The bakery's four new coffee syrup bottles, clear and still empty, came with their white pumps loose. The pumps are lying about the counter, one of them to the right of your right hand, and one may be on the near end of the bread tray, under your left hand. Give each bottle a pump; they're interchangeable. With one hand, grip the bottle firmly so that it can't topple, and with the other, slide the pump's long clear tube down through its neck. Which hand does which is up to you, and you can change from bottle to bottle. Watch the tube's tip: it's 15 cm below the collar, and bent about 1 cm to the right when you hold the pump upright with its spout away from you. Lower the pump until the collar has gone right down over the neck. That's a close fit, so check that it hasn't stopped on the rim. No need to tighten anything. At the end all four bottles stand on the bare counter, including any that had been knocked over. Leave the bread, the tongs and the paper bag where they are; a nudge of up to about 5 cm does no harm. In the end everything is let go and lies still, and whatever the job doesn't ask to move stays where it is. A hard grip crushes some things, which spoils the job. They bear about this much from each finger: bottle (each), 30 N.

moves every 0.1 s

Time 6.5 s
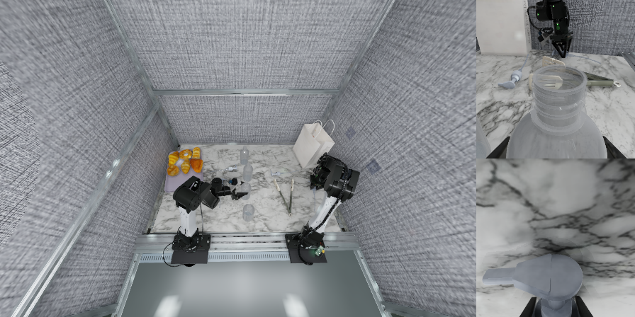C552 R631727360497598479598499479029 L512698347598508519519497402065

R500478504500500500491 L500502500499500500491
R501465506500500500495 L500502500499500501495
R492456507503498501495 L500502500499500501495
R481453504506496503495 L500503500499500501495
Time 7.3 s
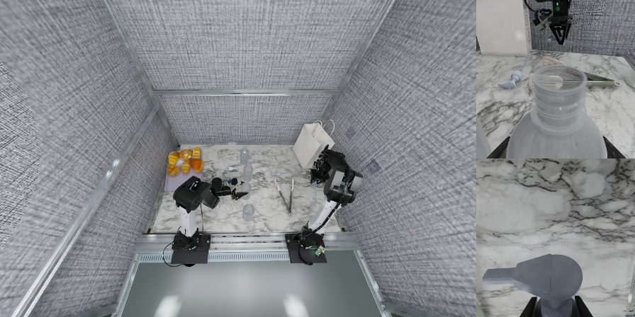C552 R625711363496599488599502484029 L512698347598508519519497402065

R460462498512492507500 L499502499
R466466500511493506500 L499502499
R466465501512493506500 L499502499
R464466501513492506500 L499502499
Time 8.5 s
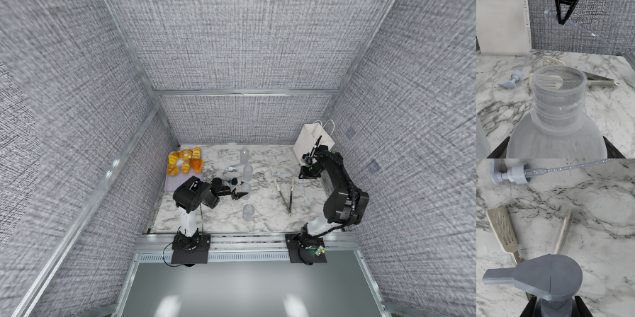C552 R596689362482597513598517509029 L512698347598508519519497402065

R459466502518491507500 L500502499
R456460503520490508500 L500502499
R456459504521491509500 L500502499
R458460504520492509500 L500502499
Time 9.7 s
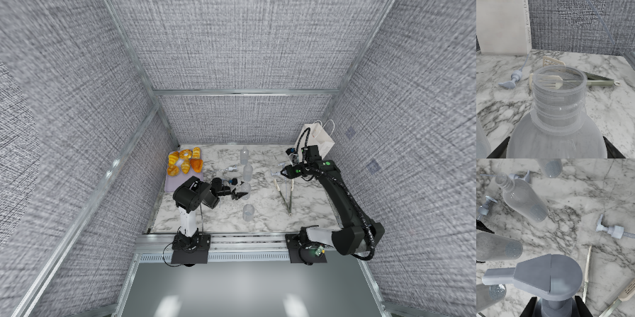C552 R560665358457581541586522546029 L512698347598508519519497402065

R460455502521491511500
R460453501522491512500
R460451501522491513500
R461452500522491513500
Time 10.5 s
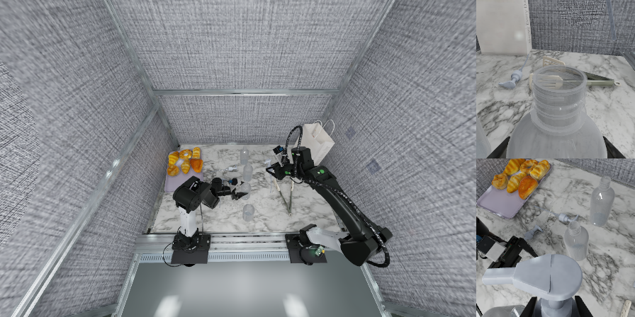C552 R537651355438562548570518569029 L512698347598508519519498402065

R464444498524492514500
R466445498523492514500
R465444496524492515500
R464444495525492515500
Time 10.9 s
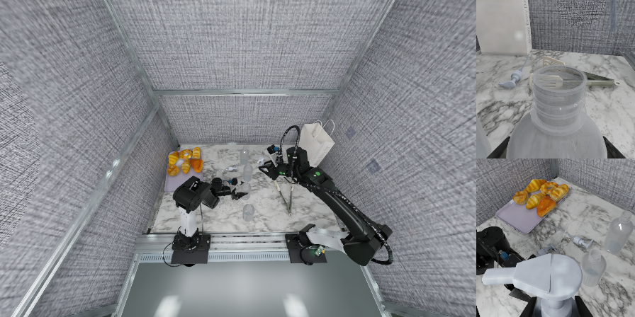C552 R525643353429550548562513578029 L512698347598508519519498402065

R467447495524493515500
R465449494525492516500
R466453495525492517500
R470456495523492515500
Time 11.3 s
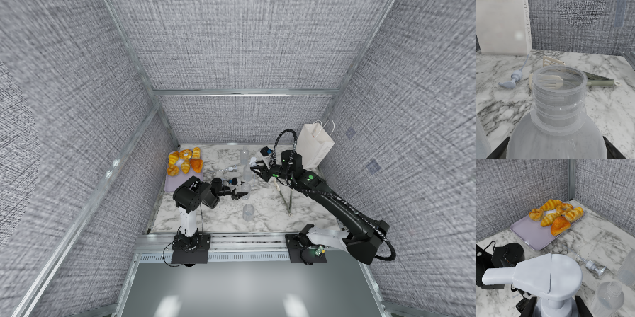C552 R514639349420538547553506585029 L512698347598508519519498402065

R481467498519495513500
R491475501516498511500
R496483500513499510500
R497481499512500510500
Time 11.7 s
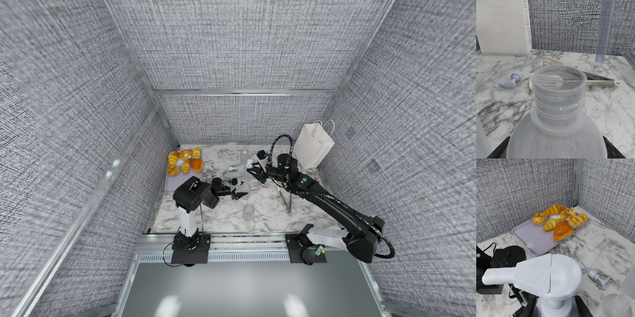C552 R511643350418534546551504586029 L512698347598508519519498402065

R498474498512500510500
R499469497512500511500
R499468497512499511500
R499470496512499510500
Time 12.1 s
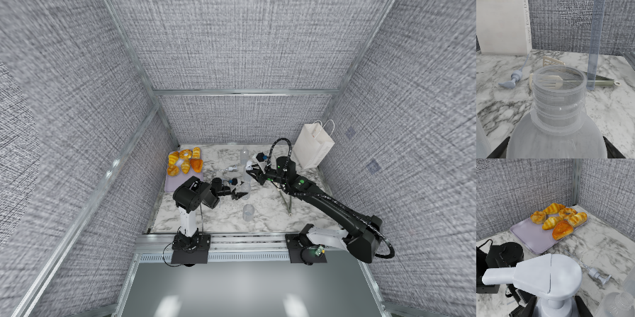C552 R511646350418534547551503586029 L512698347598508519519498402065

R499470496511499510500
R500469496511499510500
R500466496511499510500
R500463496511499510500
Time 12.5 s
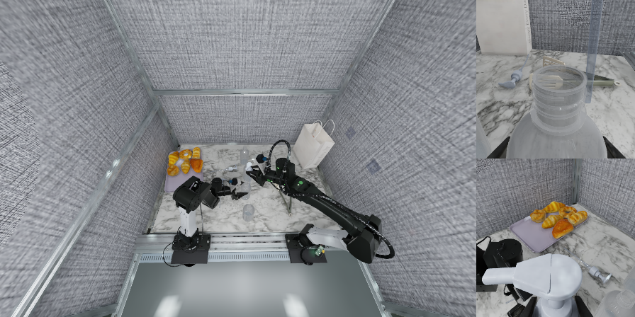C552 R511648350418534547551503586029 L512698347598508519519498402065

R500462496511499510500
R500462496511499510500
R500463496511499510500
R500463496511499509500
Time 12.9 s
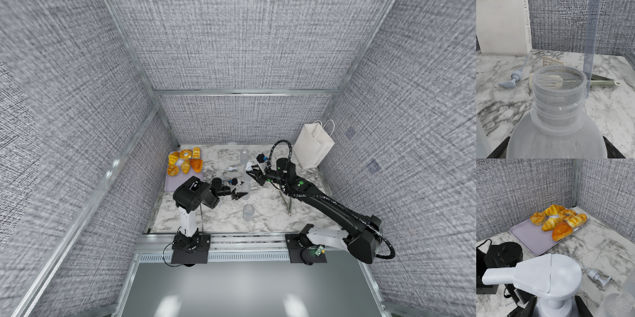C552 R511646350418531548551502586029 L512698347598508519519498402065

R500467496510499508500
R498476498507499506500
R497485499505499504500
R497491500503499503500
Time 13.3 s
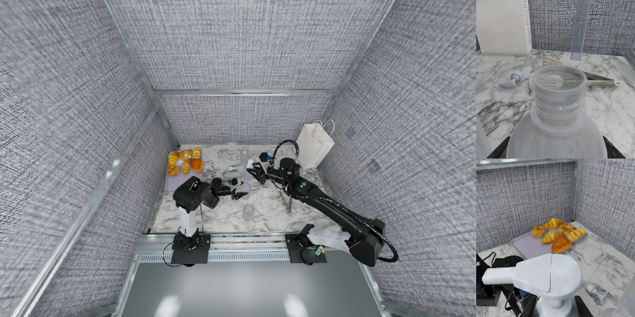C552 R511639349416523549550499586029 L512698347598508519519498402065

R498495500
hold
hold
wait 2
R501506500501500500490
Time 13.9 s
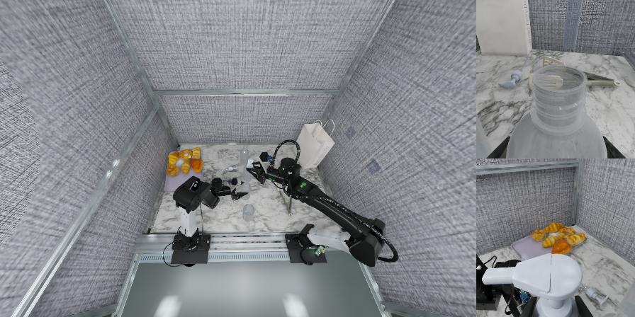C552 R511638349415521549550499587029 L512698347598508519519498402065

R502510500502500501490
R500525501
R498539502
R498530502
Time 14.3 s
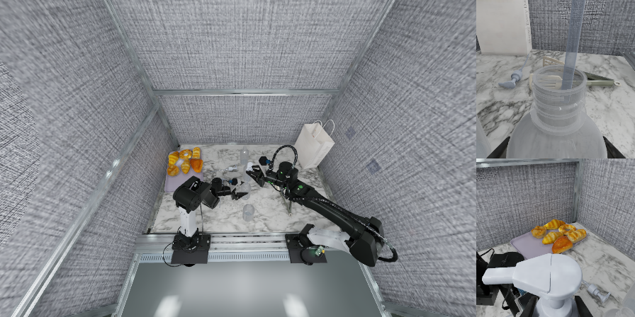C552 R511646349415521549549499587029 L512698347598508519519498402065

R498530501504501503490
R498532502506501505490
R499542502505501505490
R499542504505501506490
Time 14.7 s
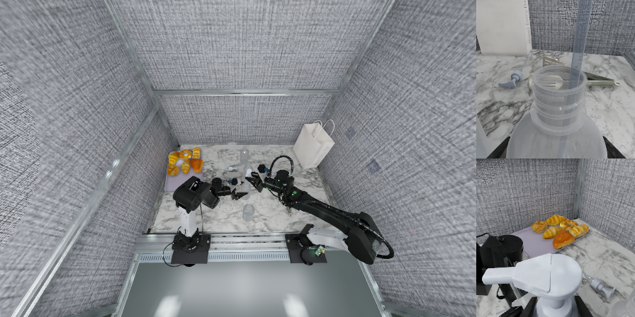C552 R510659348414518548549497587029 L512698347598508519519498402065

R499532504506502507490
R500524503507501507490
R500514502506501507490
R500509502506502507490
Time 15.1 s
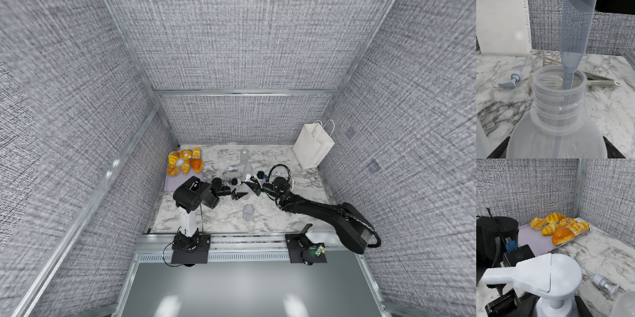C552 R509669349414513549549496587029 L512698347598508519519498402065

R501508502504502506490
R501510502502502504490
R502511502501502503490
R502511502
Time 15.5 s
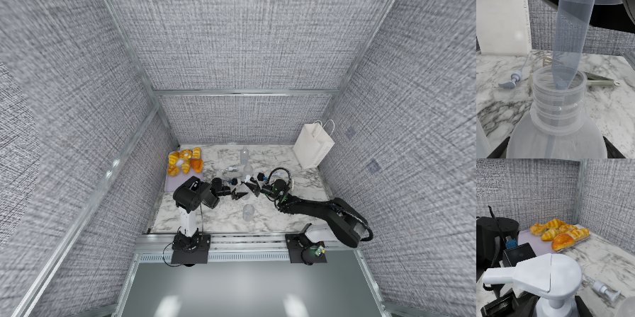C552 R509671349413507549549494587029 L512698347598508519519498402065

R503514501
R503515501
R503515501
R503512501
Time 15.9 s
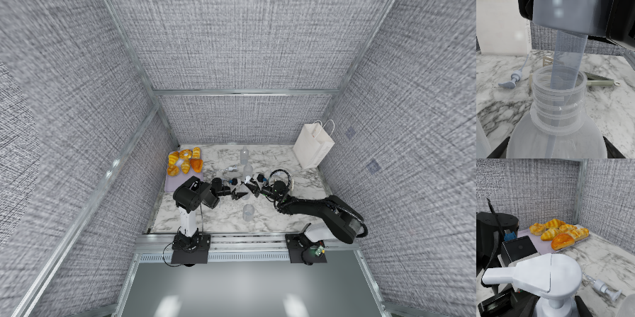C552 R509673349413506549549494587029 L512698347598508519519498402065

R503509501
R503507501
R503507501
R503507501
R503507501
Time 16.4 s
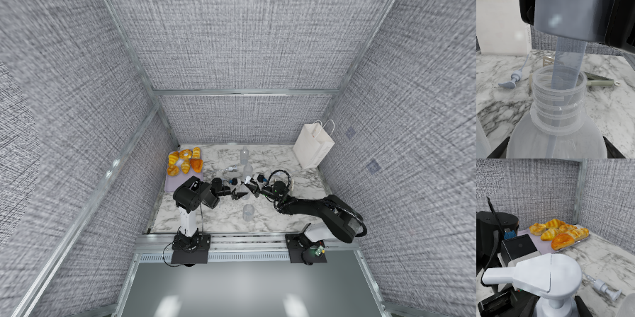C552 R509673349413506549549494587029 L512698347598508519519498402065

R503507501
R502507501
R501505501
R501503501
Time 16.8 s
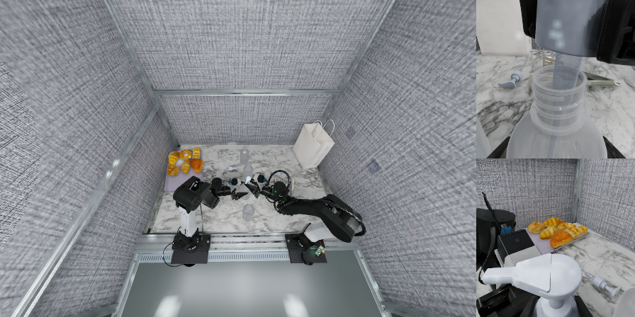C552 R509675349414506550550495586029 L512698347598508519519498402065

hold
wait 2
R500507501499500501490
R501512501
R501514501
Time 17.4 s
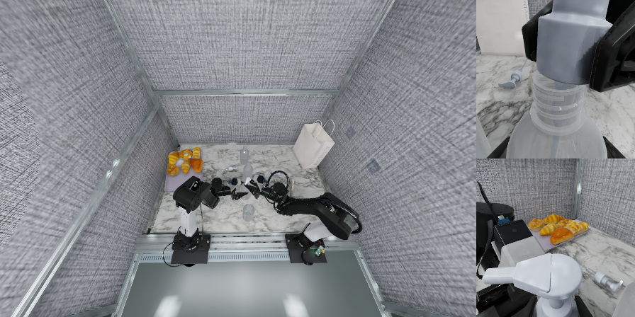C552 R509678349414507550550496586029 L512698347598508519519498402065

R501508501
R500506501
R500506502
R499506502
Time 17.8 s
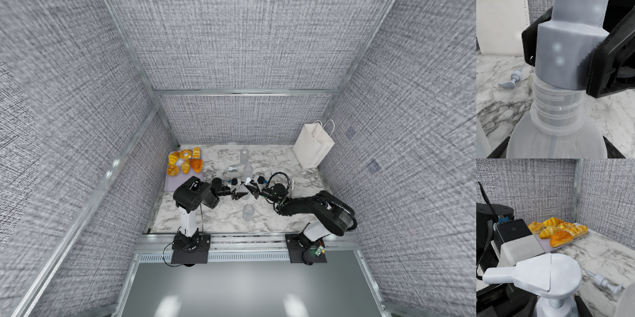C552 R509678349414504551550496586029 L512698347598508519519498402065

R498506503
R497506503
R497506504
R496506504
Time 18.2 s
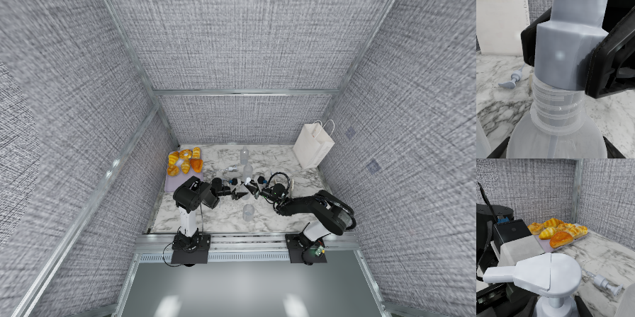C552 R509678349414504551550496586029 L512698347598508519519498402065

R496506505
R495506505
R495506506
R494506506
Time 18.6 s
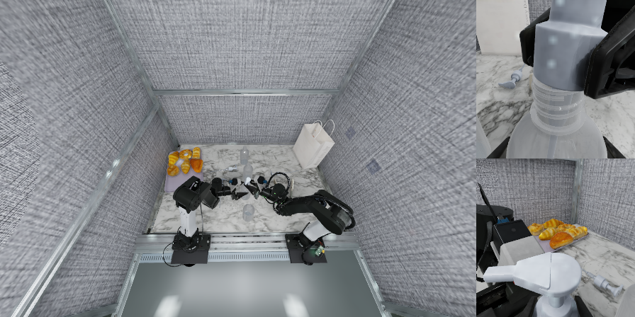C552 R509678350414503551551496586029 L512698347598508519519498402065

R494506507498500498490
R493507507498500498490
R493508507498500497490
R494512506497500496490
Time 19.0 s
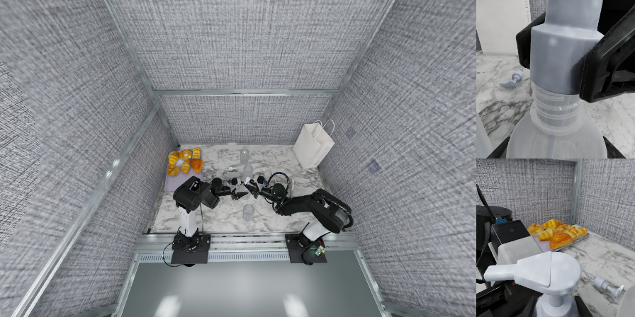C552 R509678350414503551551497586029 L512698347598508520520498402065

R495516505496499495490
R495518504496499494490
R496511503497499496490
R497508502497500495490
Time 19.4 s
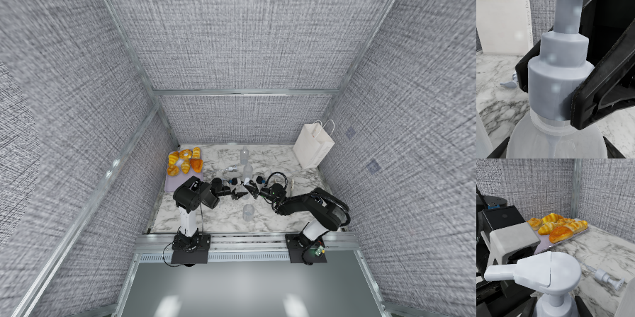C552 R509682351414507551551498586029 L512698347598508520520498402065

R498509501496499494490
R500507499495499493490
R501504497494499492490
R502503498495499493490
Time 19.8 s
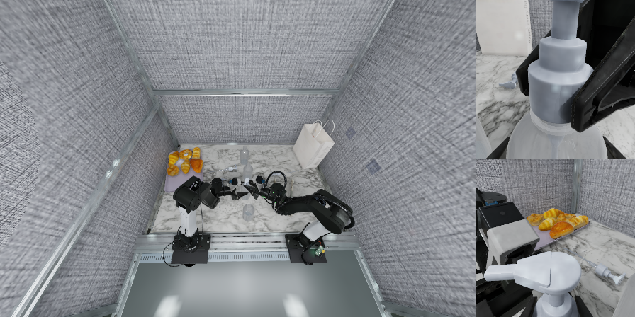C552 R509682350414511551551499586029 L513698347598508519519498402065

R500503499496499494490
R499503500498499496490 L498500502
R499502501499499496490 L498500502
R499502501499499497490 L498500502
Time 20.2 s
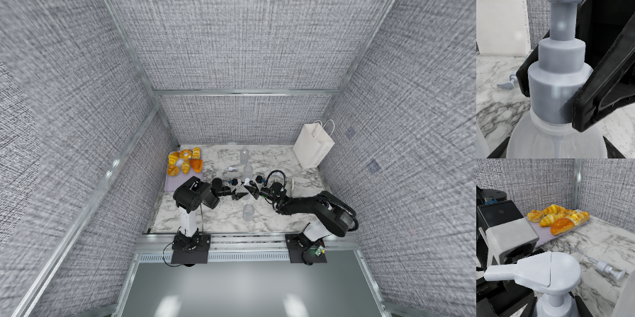C552 R509683350415514550551500586029 L513698346598508518519498402065

R499502501499500497490 L499500502
R499502501
R500502501
hold
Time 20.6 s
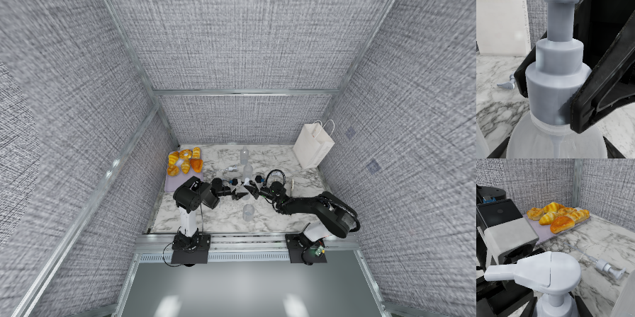C552 R509683350415515550550499586029 L513698346598508518519498402065

hold
hold
hold
R500500500500500500528
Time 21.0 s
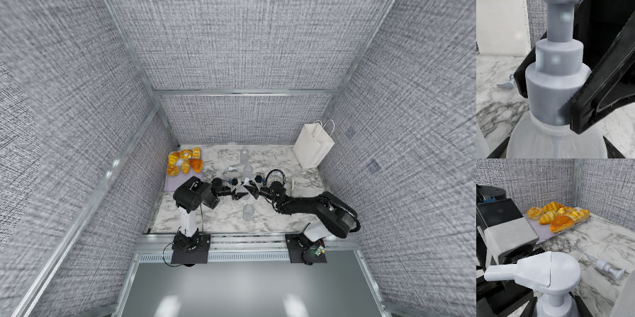C552 R509683350415516550550499586033 L513698346598508518519498402065

R500499500500500500528
R500496500500500500518
R500489500
R505482498503500502500
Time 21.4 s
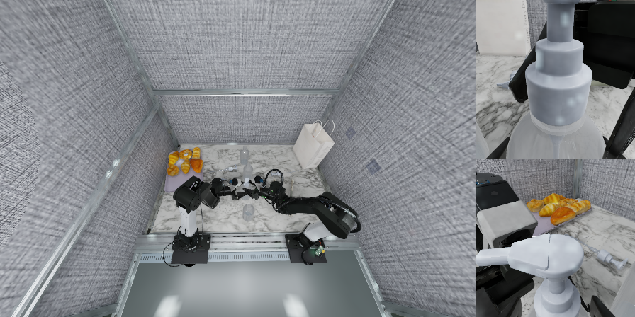C552 R509686350415521549550501586055 L513698346598508518518498402065

R509476495504500503500
R520472489504500504500
R528475483503499503500
R526487485
